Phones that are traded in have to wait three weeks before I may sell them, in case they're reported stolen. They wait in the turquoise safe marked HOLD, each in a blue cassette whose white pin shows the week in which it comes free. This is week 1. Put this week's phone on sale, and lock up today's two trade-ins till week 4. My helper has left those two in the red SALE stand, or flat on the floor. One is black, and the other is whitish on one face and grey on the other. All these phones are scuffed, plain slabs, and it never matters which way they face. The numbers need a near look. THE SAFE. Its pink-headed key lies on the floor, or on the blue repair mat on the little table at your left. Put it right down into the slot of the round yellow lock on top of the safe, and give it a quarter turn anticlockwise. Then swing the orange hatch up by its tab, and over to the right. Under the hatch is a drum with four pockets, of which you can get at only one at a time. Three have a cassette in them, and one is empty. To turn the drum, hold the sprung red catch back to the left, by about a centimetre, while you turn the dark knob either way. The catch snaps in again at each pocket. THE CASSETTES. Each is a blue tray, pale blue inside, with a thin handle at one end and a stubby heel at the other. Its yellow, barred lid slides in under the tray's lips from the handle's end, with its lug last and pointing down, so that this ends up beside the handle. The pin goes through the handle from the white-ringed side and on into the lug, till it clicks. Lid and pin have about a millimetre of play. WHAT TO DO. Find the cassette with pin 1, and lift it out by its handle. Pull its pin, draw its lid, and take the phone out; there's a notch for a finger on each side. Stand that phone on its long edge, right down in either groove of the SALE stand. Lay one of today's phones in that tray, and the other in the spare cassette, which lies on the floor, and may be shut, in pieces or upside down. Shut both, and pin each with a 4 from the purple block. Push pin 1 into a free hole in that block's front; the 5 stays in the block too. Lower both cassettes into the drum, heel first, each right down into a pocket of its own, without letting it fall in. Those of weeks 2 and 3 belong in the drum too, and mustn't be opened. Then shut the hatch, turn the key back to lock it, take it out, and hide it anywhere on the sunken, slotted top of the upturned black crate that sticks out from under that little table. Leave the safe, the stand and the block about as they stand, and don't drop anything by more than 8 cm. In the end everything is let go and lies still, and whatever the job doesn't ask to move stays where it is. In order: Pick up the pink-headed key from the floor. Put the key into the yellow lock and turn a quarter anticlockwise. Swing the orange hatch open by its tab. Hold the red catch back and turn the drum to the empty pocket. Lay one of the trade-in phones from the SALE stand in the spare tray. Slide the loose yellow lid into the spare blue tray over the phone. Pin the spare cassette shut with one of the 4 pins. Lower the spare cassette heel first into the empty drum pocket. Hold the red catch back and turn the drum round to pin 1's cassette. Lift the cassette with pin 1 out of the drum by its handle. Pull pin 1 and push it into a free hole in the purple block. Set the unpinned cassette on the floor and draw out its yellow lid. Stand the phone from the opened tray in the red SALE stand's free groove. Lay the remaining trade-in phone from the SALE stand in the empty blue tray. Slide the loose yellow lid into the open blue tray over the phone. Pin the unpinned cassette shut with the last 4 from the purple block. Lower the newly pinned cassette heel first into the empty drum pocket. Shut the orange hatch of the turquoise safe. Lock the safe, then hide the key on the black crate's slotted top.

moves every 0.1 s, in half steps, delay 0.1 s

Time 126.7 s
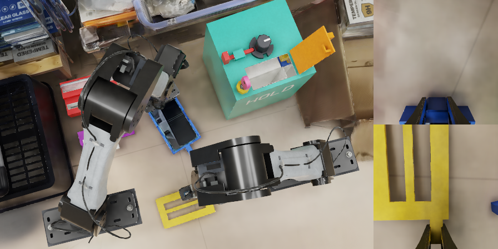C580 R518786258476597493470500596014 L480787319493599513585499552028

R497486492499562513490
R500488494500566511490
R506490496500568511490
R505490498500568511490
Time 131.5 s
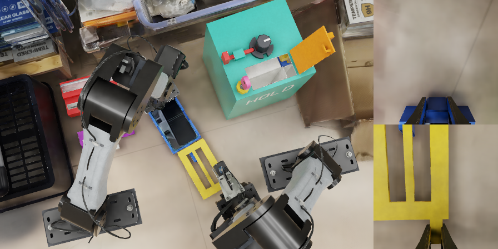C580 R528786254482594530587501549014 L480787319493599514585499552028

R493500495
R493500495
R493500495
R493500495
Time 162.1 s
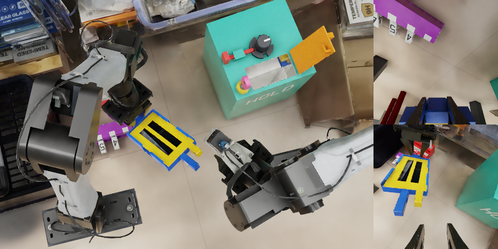C580 R518719274448571548563493578031 L472751297516594469569512572028

R479330498526498552500 L541360558506480459490
R475380509516502544500 L529398545510488470490
R472422514507506535500 L518436536515496480490
R477454519503506523500 L506462522515502491490
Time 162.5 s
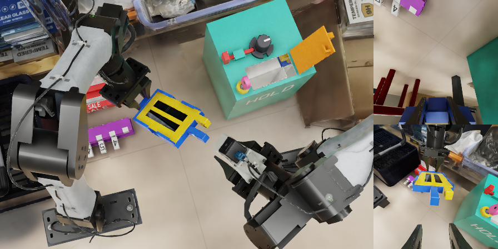C580 R516701273435555553560494580036 L477735302536588468561504579028

R481468520505504515500 L499470517514502497490
R483476521506502511500 L497472518513502499490
R487484521508502508500 L495472517515504500490
R495492517507502503500 L495476517513504499490
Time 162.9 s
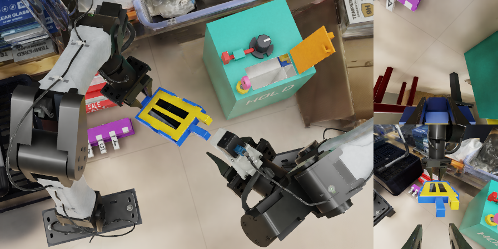C580 R513697275432550553561499579036 L478734303538587469561502579028

R497492512506502502500 L495482513511504500490
R499490508 L495494507
R498490506502502505500 L496500500
R498490506500502506500 L496502498
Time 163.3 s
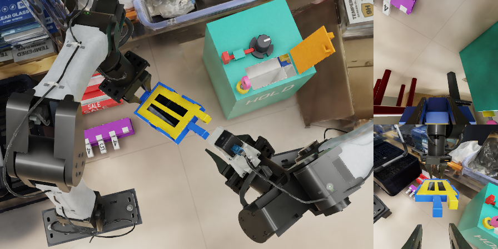C580 R513697276432550555561495579036 L478731305539588473562497579028

R498490506500502506500
R500492506500502506500
R500494504
R501496503
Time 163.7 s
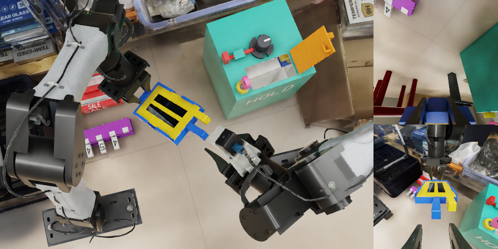C580 R512696276431549554561497579036 L478731305538588473562497578028

hold
hold
hold
hold
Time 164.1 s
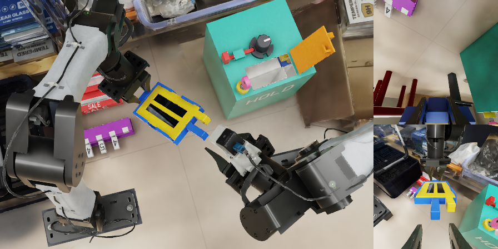C580 R512696276431548555561497579036 L478731305538588473562497578028

hold
hold
R495504502501502503500
R489508506503504503500
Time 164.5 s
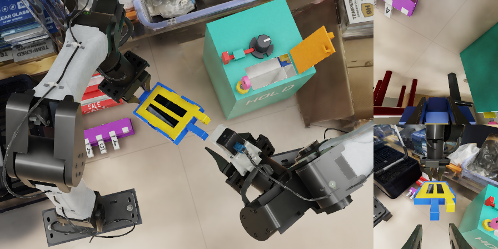C580 R512696277431547555561497579036 L478731305538588473562497578028

R486512512
R487514516
R488516514504498495500
R487518510505496493500
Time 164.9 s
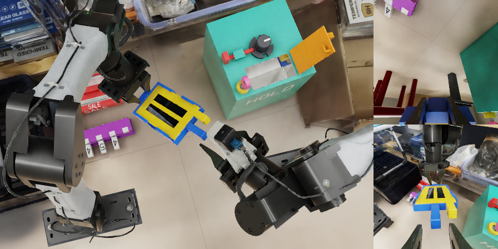C580 R510697279431544558564500577036 L478731305538588473562497578028

R489518506503494493500
R488516504501494492500
R488516504499492491500
R486518503499492491500
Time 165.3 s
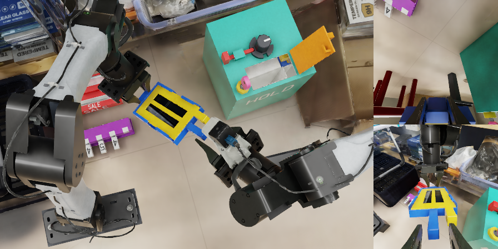C580 R508698281432543559565499576036 L478731305538588473562497578028

R490518498499492491500
R494514493499492491500
R497510492499494493500
R497508492498494495500
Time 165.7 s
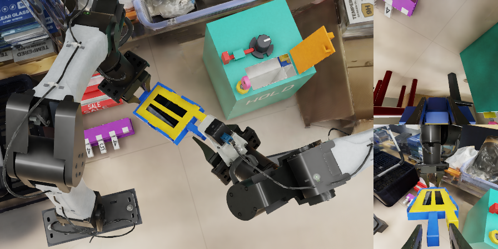C580 R507699282432544559564498576036 L478731305538588473562497578028

R496508494497494497500
R496508494497494497500
R498508495
R500506496
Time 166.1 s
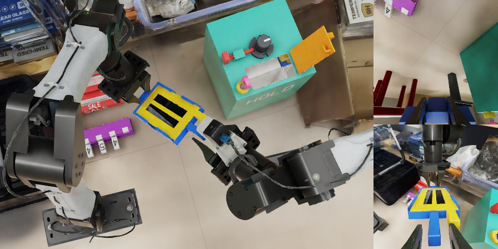C580 R507700281431545557563497578036 L478731305538588473562497578028

R499504497
hold
hold
hold
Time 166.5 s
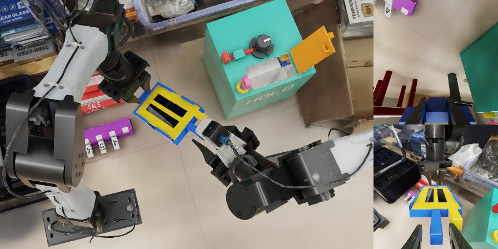C580 R507700281431546556562497578036 L478731305538588473562497578028

R500500500500502500464
R500500500500502500464
R499498502500502500487
R501496503499502502488
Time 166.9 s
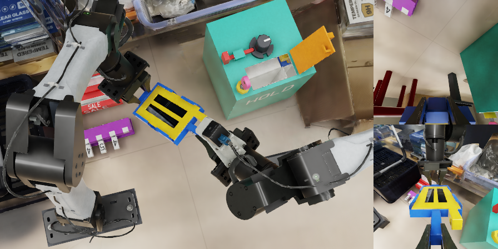C580 R507700281431546556562497578014 L478731305538588473562497578028

R502496501499502502488
R502496501
hold
R499496502
R499496502
R500496500
R501496503
R499494502
R499496502
R499496502
R500496500
R499496502
R499494502
R499496502
R500496500
R500496500
R499496502
hold
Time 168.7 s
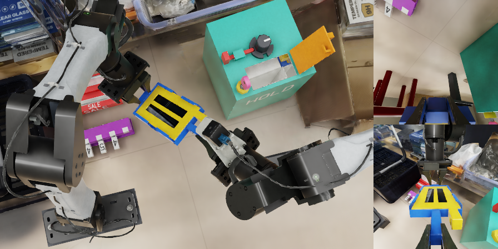C580 R507700281431546556562498578014 L478731305538588473562497578028

L499500502500500500520
L499500502500500500520
L499500502500500500516
R499492502
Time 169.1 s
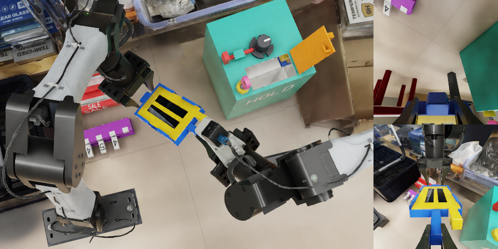C580 R507701281432547556563497578014 L478731305539588473562497578046

R499492502 L497502501
R499492502 L497502501
R499492502 L497502501
R499492502 L497502501
R499494502 L497502501
R499494502 L497502501
R499496502
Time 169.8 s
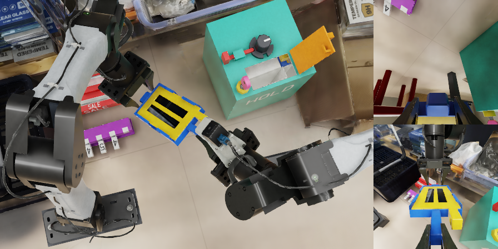C580 R507701281432547556562497578014 L478731304539588473562497578046

R499496502
hold
hold
hold
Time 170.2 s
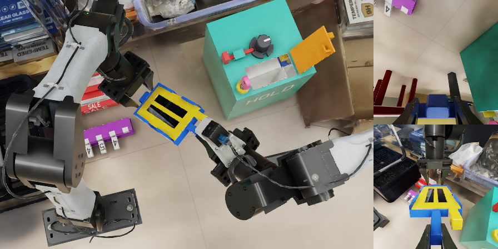C580 R507701281432547556562497578014 L478731304538588473562497578046

R513496479500488496490 L496494505
R527492457497474492490 L493486506
R537490437494464489490 L488478512
R532484424489458491490 L485472520
R531486420484458491490 L479474519507504503500
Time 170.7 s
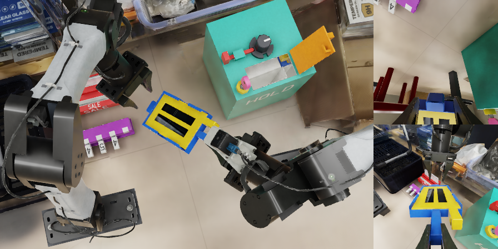C580 R512700276428549549552492585014 L477728304538588471562499579046

R534492419483458489490 L474480515509506504500
R533496425482462486490 L468514500512516507500
R531498431484468487490 L462544486515524511500
R529500441484472487490 L461564473517528511500
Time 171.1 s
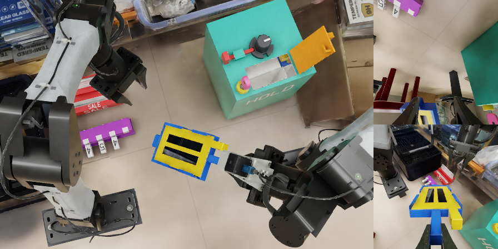C580 R517697265422554530531492595014 L474727305537589472564498576046

R520502458486482492490 L459574463514530512500
R513504475488492493490 L457574463514530514500
R508506486492496492490 L457576463514530514500
R507506488494496493490 L466552473511524511500
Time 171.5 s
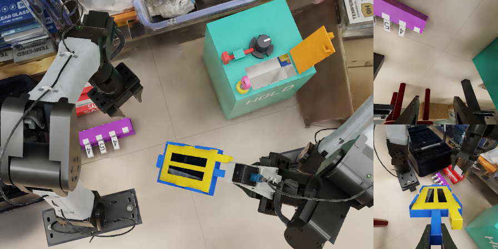C580 R519696261420556521524497597014 L469739300529592474574495567046

R507508488497496492490 L465552470510524513500
R507508488497496492490 L464560472514526512500
R505506489496496494490 L460574461514528514500
R503504493 L466552466508522512500
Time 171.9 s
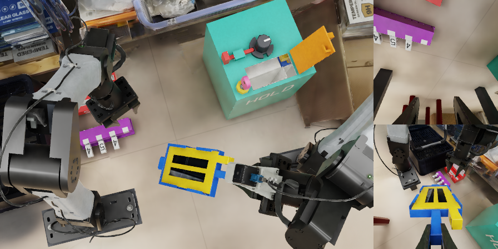C580 R520697260421558520523498597014 L465749296523595477582494557046

R502502496 L466552468508524512494
L462564471512526514494
L459576459511528515500
L465558459503522514500
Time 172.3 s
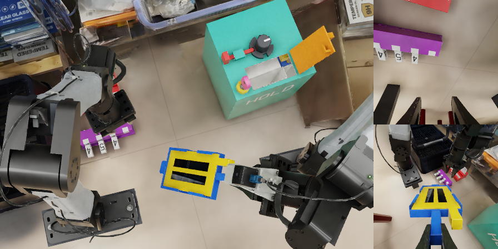C580 R520697259422559518522499598014 L461758293516597484588493546041

L466560458499522513492
L467562465502520512492
L467562460502520512500
L470554457497518512500
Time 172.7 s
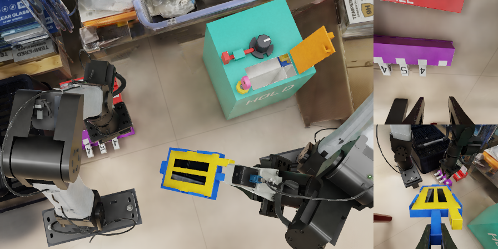C580 R520697259422559518522499598014 L458767290511599487593494537033

L475540466498514510500
L481536473496510509493
L483532478497506507493
L487532479495504507500
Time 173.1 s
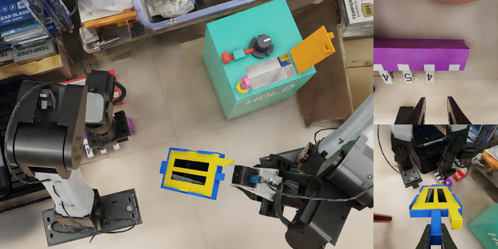C580 R520697259422559518522499598014 L456773287508599488595496531028

L488530478496504505500
L489528480496502505500
L489526480496502505500
L488526478496502505500
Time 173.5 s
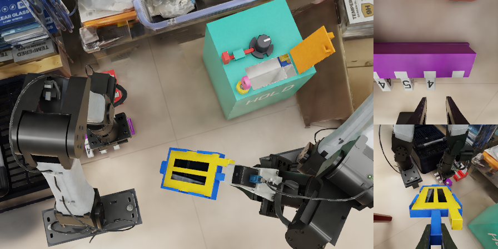C580 R520697259422559518522499598014 L455776287507599488595497530027

L489522480496502505500
L490516478496502505500
L489512480496502505500
L490510483496502505500
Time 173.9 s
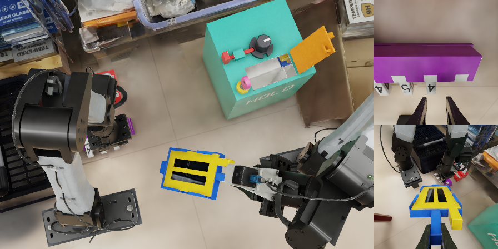C580 R520697259422559518522499598014 L455778287507599488596497529027

L490510483496500505500
L490510483496500505500
L491508485
L493504491
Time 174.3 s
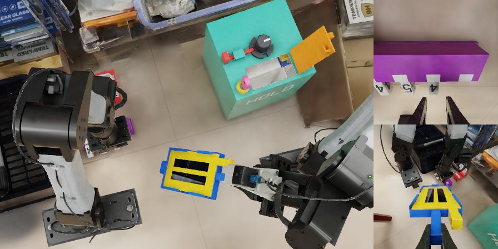C580 R520697259422559518522499598014 L455779285506599487596498529027

L497502497
hold
hold
hold
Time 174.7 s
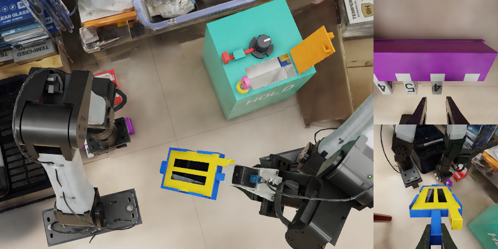C580 R520697259422559518522499598014 L454779284505599486596499529027

L503506499
L503512499
L502518496
L502518496
L503516497
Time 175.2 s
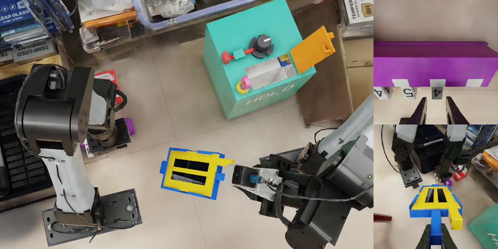C580 R520697259422559518522499598014 L454781284505599487596499529027

L503514499
L502514501502500501500
L504516502
L503510499
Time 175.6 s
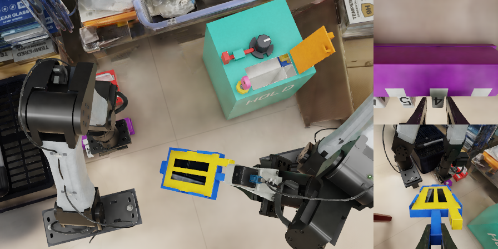C580 R520697259422559518522499598014 L454784284505599487596499529027

L502506496
hold
hold
hold
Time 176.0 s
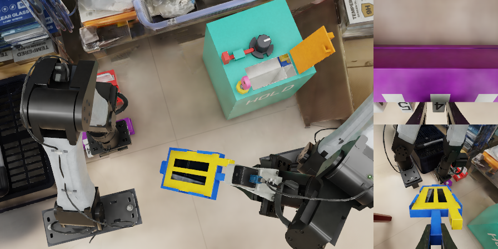C580 R520697259422559518522499598014 L454785284505599487596499529027

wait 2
L501500503500500500495
L501500503501500498495
L501500503501500498495
L501500503500500500495
L502500501500500500495
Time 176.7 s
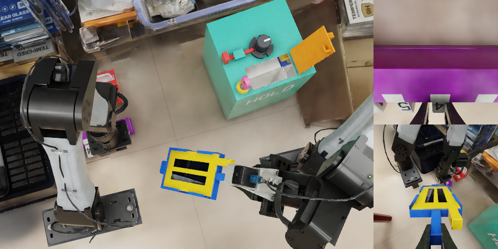C580 R520697259422559518522499598014 L454785284505599487596499529020

L502500501500500500495
L501500503500500500495
L501500503500500500495
L501500503500500500495
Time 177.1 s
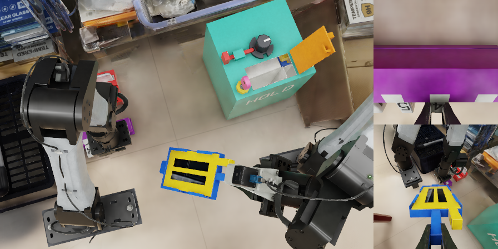C580 R520697259422559518522499598014 L454785284505599487596499529014

L501500503500500500495
L501500503500500500495
L501500503500500500509
hold
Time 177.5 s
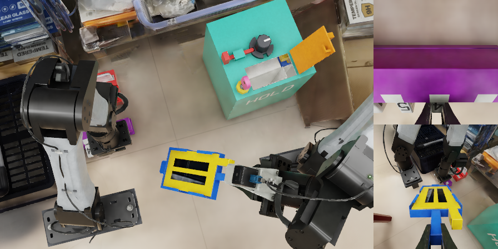C580 R520697259422559518522499598014 L454785284505599487596499529014

hold
hold
hold
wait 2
L501498498
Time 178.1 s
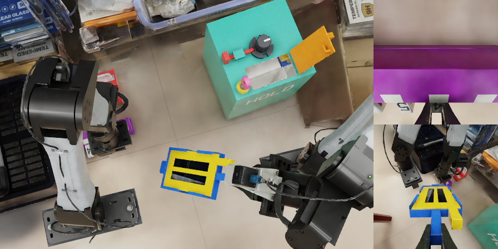C580 R520697259422559518522499598014 L454785284505599487596499529014

L502498494498498499500
L502498490496498500500
L504498486
L504498484496500500500
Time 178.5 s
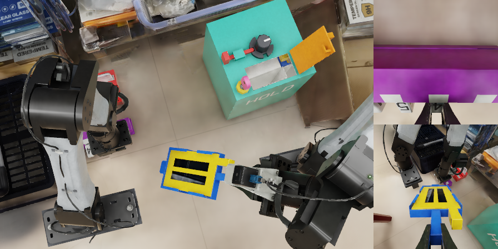C580 R520697259422559518522499598014 L454785284505599487596500530014

L504496480493500501500
L504496480494500500500
L504498486
L502498490
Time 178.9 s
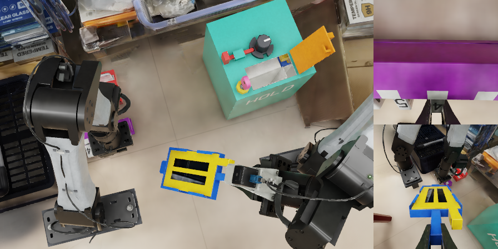C580 R520697259422559518522499598014 L455785283504599485596501529014

L502498490
L502498490
L502498490
L502498490
L502498490
L502498490
L499498491
L499498491
L500498496
hold
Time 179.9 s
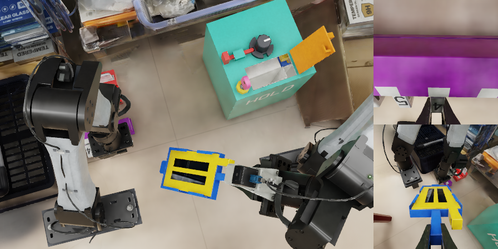C580 R520697259422559518522499598014 L455785282504599484596501530014

hold
hold
hold
hold
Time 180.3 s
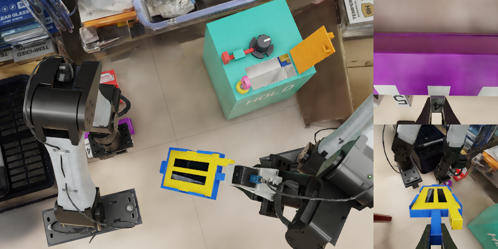C580 R520697259422559518522499598014 L455785281504599483596501530014

hold
L502498496497500501500
L505496489495502502500
L505496483492500503500
L506496485494500504500
L507496488494498504500
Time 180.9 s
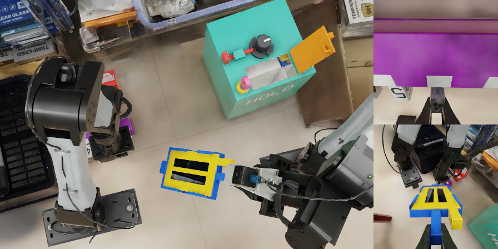C580 R520697259422559518522499598014 L455785278504598479596502529014

L506496490494498504500
L504498495
L505498498498498504500
L505498493497500503500
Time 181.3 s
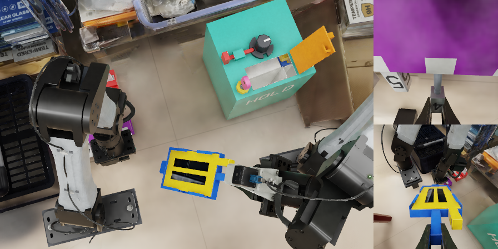C580 R520697259422559518522499598014 L456784275502597475596505529014

L505498493
hold
hold
L502500505
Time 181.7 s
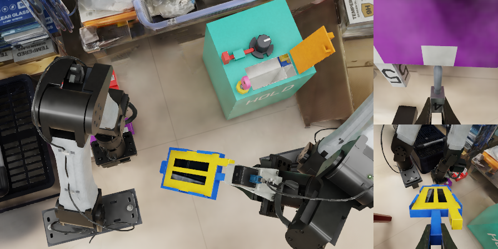C580 R520697259422559518522499598014 L457784274502596473596506528014

L502500505
L500500504
L500500504
L500500504
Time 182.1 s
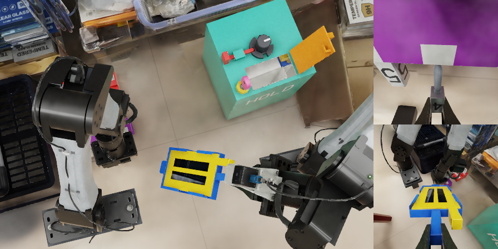C580 R520697259422559518522499598014 L457784274502596473596506529014

L500500504
L500500504
L500500504
L500500504
L500500504
L500500504
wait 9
L500490500499500502490
R499502502502502501490 L500480500
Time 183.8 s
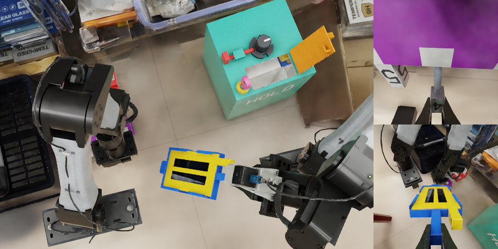C580 R520697259422559518522499598014 L457783274501596473596507528014

L502460501500500500488
L503446499502500496488
L513434495500504489488
L524428484499506482490
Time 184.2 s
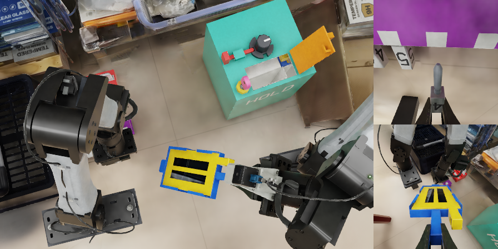C580 R520697259421559519522498598014 L457776275501596474596507528014

L530426474497510475490
L527452477498508478490
L530454476497510475490
L534446466492512473490
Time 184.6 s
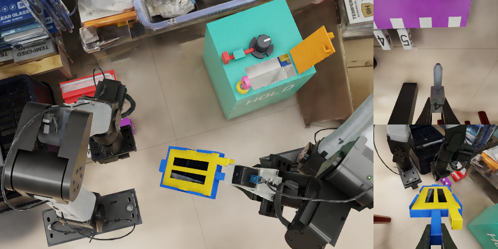C580 R520697259421559519522498597014 L460764275507597476597499526014

L539430469493514469490
L536446480498512473490
L539444490502512470490
L542434492500512470490
